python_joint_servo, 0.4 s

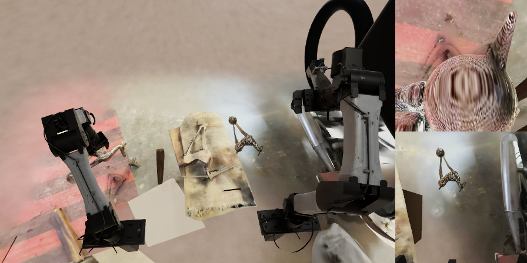R joints -13 76 99 -83 -6 -12, 278 -354 615, 50 -1 -87, 1 -100 1, 95. L joints 20 139 93 -50 4 -17, 384 442 217, -8 -9 -99, 60 -80 2, 49. Camera -189 27 1196, 56 -3 -83, -7 -100 0
right.servo_j([-0.222, 1.330, 1.720, -1.450, -0.103, -0.207])
right.gripper.move(0.095)
left.servo_j([0.358, 2.429, 1.621, -0.875, 0.064, -0.292])
left.gripper.move(0.049)

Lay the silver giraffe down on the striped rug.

left.servo_j([0.436, 2.683, 1.798, -0.827, 0.022, -0.126])
left.gripper.move(0.007)
